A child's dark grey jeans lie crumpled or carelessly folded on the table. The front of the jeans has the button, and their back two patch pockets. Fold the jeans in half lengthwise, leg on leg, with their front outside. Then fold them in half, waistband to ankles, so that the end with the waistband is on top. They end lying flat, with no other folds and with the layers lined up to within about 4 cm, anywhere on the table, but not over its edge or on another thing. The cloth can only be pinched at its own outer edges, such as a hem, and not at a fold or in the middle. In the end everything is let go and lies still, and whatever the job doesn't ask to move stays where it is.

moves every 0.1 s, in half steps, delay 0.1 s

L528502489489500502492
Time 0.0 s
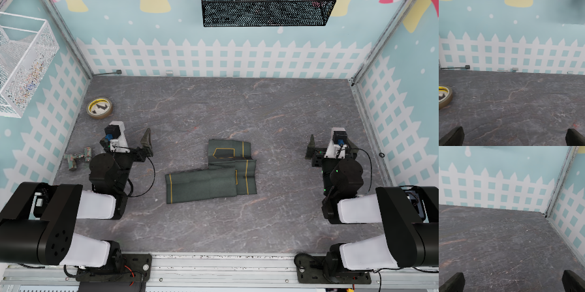C560 R588663354515512598598484487094 L436659357509507599599492491094

L557504480479498503492
L577504472471498504500
L571512472466492506492
L560526474457486509492
L556534472454484508500
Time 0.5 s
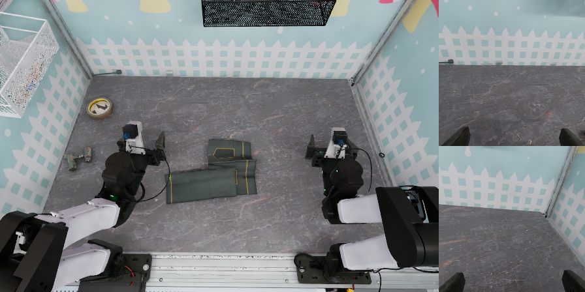C560 R588663354515512598598484487094 L451657352515517597599493487081

L553534469454482508493
L552532468455480510493
L550528466457480511500
L552524465458482510492
L551528464457482511492
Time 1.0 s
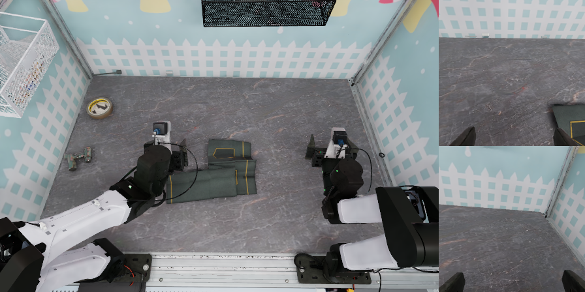C560 R588663354515512598598484487094 L469659347512541590599493490070

L551528461458482510500
L552524460458482510492
L552522460460482509492
L552518460461484510500
L551518458461484510492
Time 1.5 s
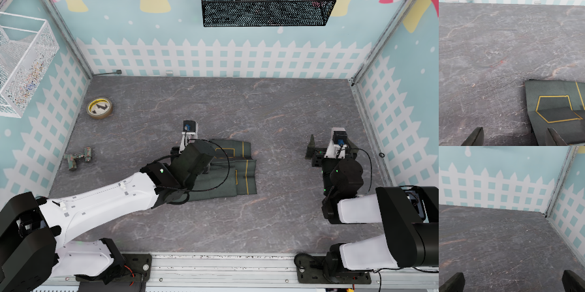C560 R588663354515512598598484487094 L486662341507563578600494495057

L552518457461486510492
L551516455461486510500
L554520453460488509492
L557520450457490509492
L554522450457490509500
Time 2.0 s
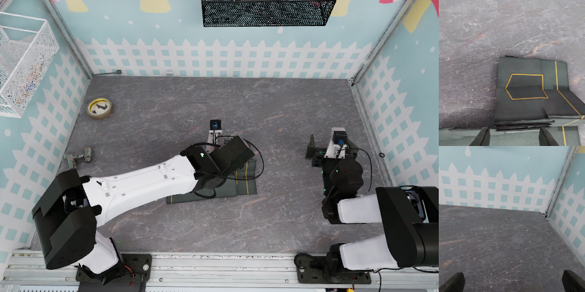C560 R588663354515512598598484487094 L502664336502578563600496501044

L554528450457492509494
L554534450455492510494
L544536453458492510500
L541546459463494509500
L537554460465496509500
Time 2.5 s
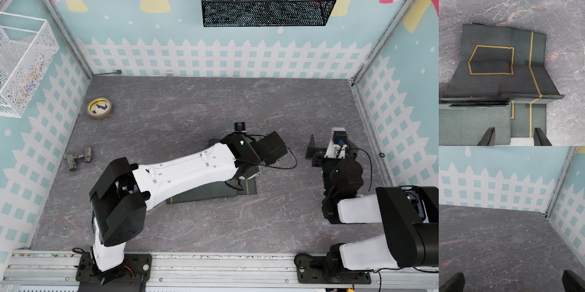C560 R588663354515512598598484487094 L518668331501590544600496505036

L541556464468498506500
L529544469476500505500
L522538473478500506500
L517532477481500506500
L520530483484500506500
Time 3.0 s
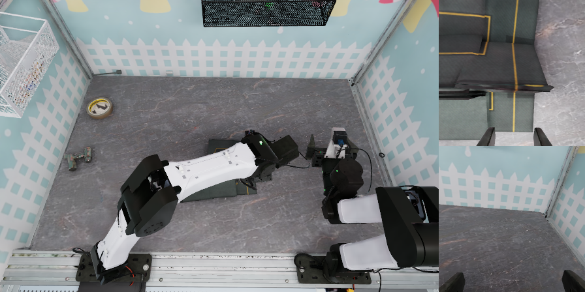C560 R588663354515512598598484487094 L526677328500595530600498506036

L514532482485500508500
L507528481485500508500
L505522482487500506500
L504518483490500506500
L502518485490500506500
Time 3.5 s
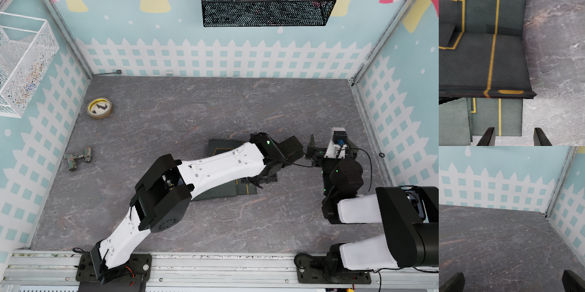C560 R588663354515512598598484487094 L530682327501597524600498506036

L502520485490500506500
L501520483490500506500
L498514486491500508500
L494508487494500508500
L491506487495500507500
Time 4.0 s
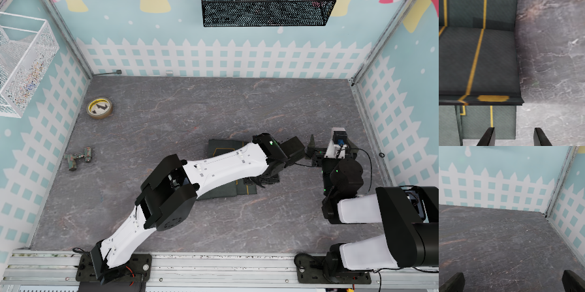C560 R588663354515512598598484487094 L533685327501598522600497506036

L488506486495500507500
L488506486495500507500
L489506488495500507500
L492504491497500505500
L495504494
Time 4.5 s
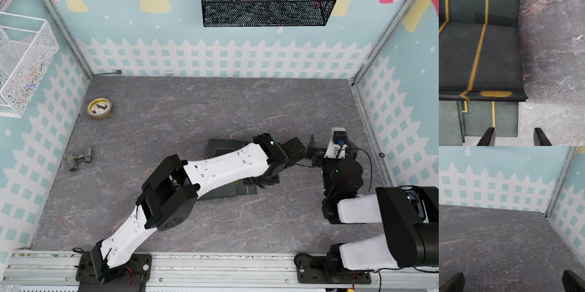C560 R588663354515512598598484487094 L532685326499598520600499506036

hold
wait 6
L504514499
L505524496
L506532495
L502536493
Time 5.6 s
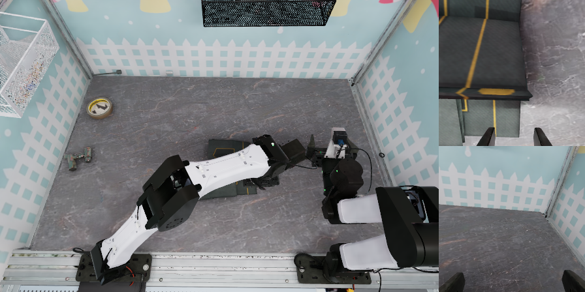C560 R588663354515512598598484487094 L532686325498598520600500506036

L500532494
L500528497
L500526500
L500526500
L499530498
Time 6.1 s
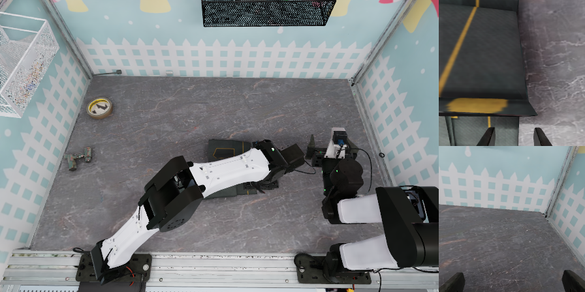C560 R588663354515512598598484487094 L532690324499598520600500506036

L497526500
L497520500500500503482
L497512500500500500482
L497510500500500500490
L497510500
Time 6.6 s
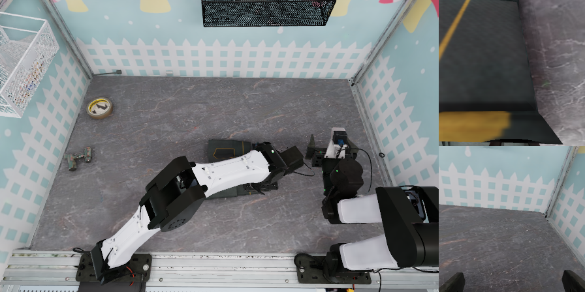C560 R588663354515512598598484487094 L532693324499598520600500506019

L496510498
L494510500
L496510498
L493508498500500503493
L493508498500500503493
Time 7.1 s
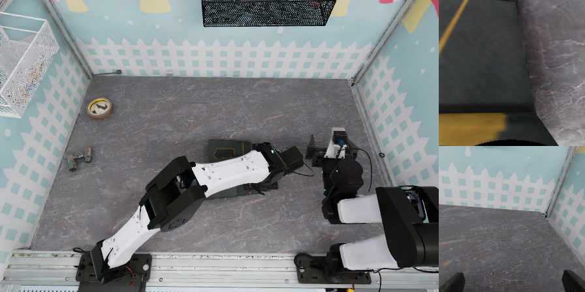C560 R588663354515512598598484487094 L532693324499598520600500506018

L493510498498500504495
L490510498
L490508498
L492508499
L492508499498500504487
L492508499498500504487
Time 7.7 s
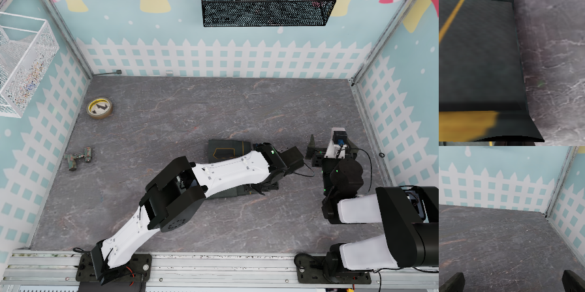C560 R588663354515512598598484487094 L533693324500598520600499506013

L492508499498500504489
L492508499498500504489
L492508499500500503489
L493508498
L493508498
L493508498
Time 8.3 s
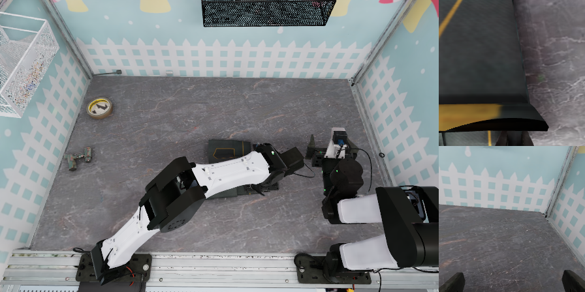C560 R588663354515512598598484487094 L533693324500598520600499506011

L492508499
L493508498
L493508498
L493508498
L493508501
L494508500
L493508498
L493508498
L494508500
L493508498
L500462500499498490490
L506416500500494476490
L513370502501492462490
L521328506505490451490
L535294512505488439490
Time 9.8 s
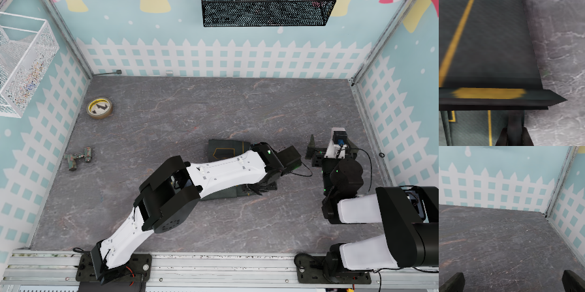C560 R588663354515512598598484487094 L532689322504598518600494508011

L536288511503488436490
L536296508497488439490
L535298507494488439490
L535296504494488436490
L530290501494486433490
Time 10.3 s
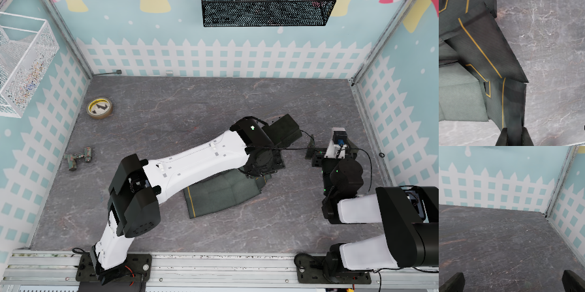C560 R588663354515512598598484487094 L537660325532593518592465516011

L528282499496484429490
L531276499498484425490
L531272499500484421490
L535264501503484418490
L537258502504484417490
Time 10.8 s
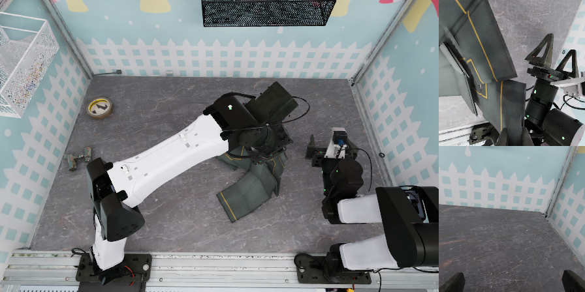C560 R588663354515512598598484487094 L542634326557580518574440530011

L537252502506484415490
L533250501506482415490
L527248498506482415490
L523244496509480413490
L523244496509478413490
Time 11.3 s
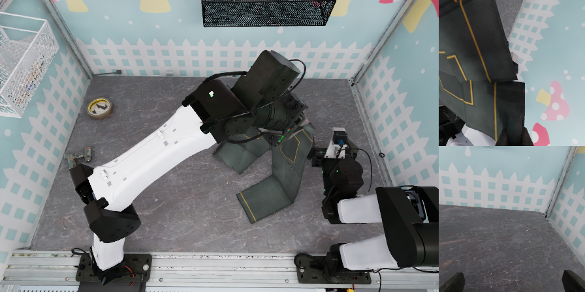C560 R588663354515512598598484487094 L549606329579555526543419540011

L523252493516476412490
L523252493520474411490
L513312497519480430490
L498358501516486449490
L486396502512492465490
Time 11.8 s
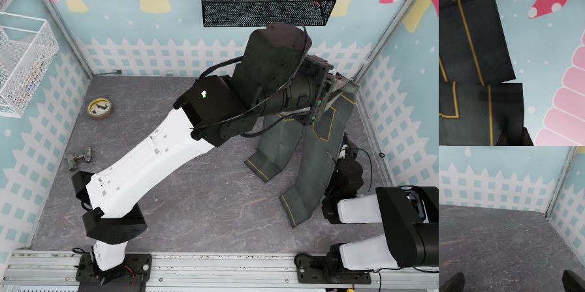C560 R588663354515512598598484487094 L556577329590521539504408540011

L482408497513496473490
L482412495513498475490
L479410492513498475490
L479416492513498475490
L483438493510498481490
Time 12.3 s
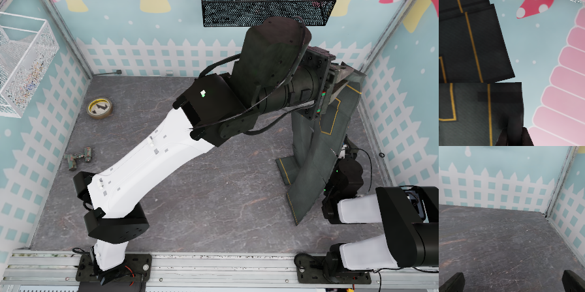C560 R588663354515512598598484487094 L556572330590515541498407538011

L486460493506500489490
L486472491503500495490
L486480491
L489484491
L491488492
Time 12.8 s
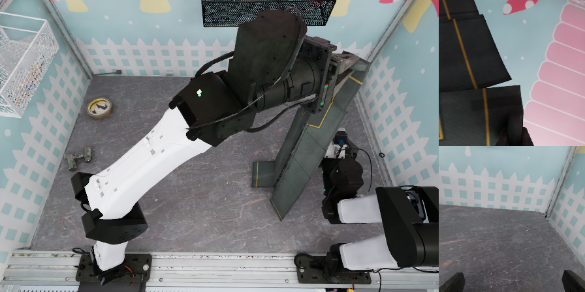C560 R588663354515512598598484487094 L555567329590508542492407535011

L496494495
hold
L504508502
L507516502
L507520502
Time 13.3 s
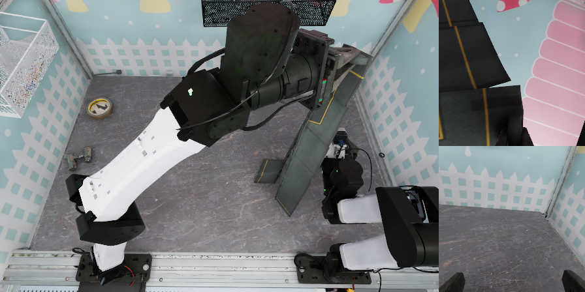C560 R588663354515512598598484487094 L553563328590505542490406534011

L508518503
L508518503
L507516502
L507514502
L507512502
